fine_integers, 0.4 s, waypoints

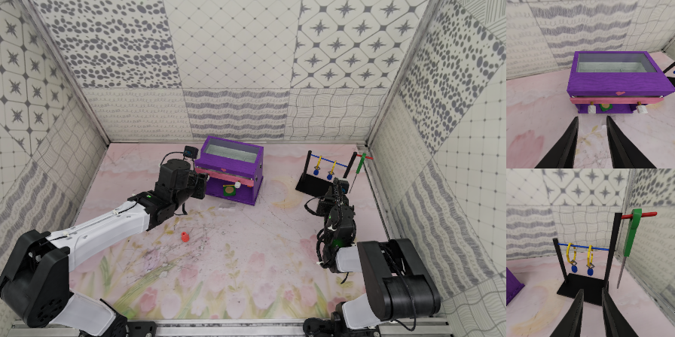R 378 -324 158, 97 -22 -12, -22 -97 1, 25. L 407 105 203, 83 -24 -51, -27 -96 0, 39. Camera -117 -56 884, 63 -1 -78, -1 -100 1
37756,-32433,15834,22305,-2414,19700,2505,40652,10470,20348,25888,-3539,14775,3881

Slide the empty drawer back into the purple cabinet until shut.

37758,-32436,15844,22309,-2415,19692,2562,39138,11049,18412,26547,-3692,13935,4036
